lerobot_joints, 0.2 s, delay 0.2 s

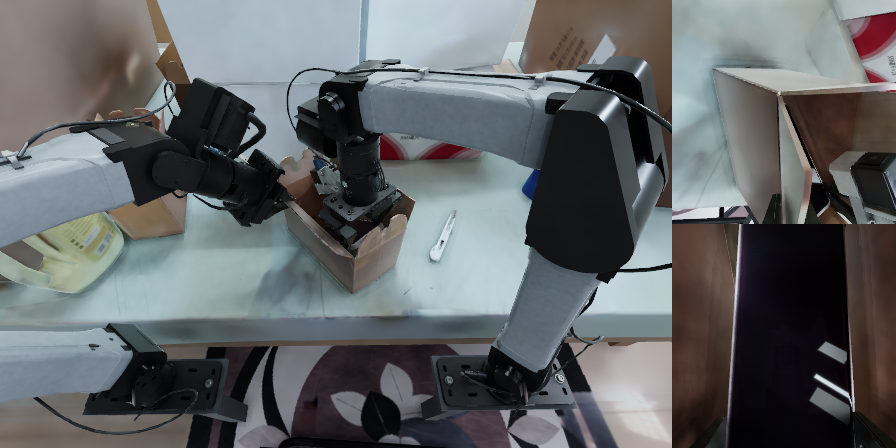R joints 44 105 89 -81 -1 3, 220 -60 125, -10 -7 -99, 66 -76 -1, 75. L joints -35 71 54 -35 9 -79, 258 69 170, 41 -48 -78, 51 -58 63, 12. Camera -87 -17 557, 60 0 -80, -1 -100 -1
{"right_j1.pos": 44.4, "right_j2.pos": 105.0, "right_j3.pos": 88.8, "right_j4.pos": -80.6, "right_j5.pos": -0.8, "right_j6.pos": 3.5, "right_grip.pos": 82, "left_j1.pos": -34.5, "left_j2.pos": 70.8, "left_j3.pos": 54.1, "left_j4.pos": -35.3, "left_j5.pos": 9.4, "left_j6.pos": -78.9, "left_grip.pos": 13}

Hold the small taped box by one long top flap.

{"right_j1.pos": 44.0, "right_j2.pos": 107.2, "right_j3.pos": 88.3, "right_j4.pos": -80.3, "right_j5.pos": -0.4, "right_j6.pos": 2.7, "right_grip.pos": 38, "left_j1.pos": -34.5, "left_j2.pos": 70.8, "left_j3.pos": 54.0, "left_j4.pos": -35.3, "left_j5.pos": 9.4, "left_j6.pos": -78.9, "left_grip.pos": 13}
